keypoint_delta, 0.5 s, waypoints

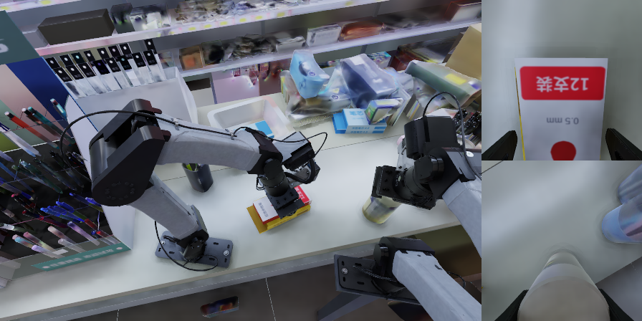R 315 510 299, 15 91 40, 94 0 -34, 64. L 67 584 330, 24 97 11, 40 0 -91, 86. Camera 630, -7 77 63, 100 9 0

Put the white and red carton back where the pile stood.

R500500500513500495486500505 L499503500496502502500502494
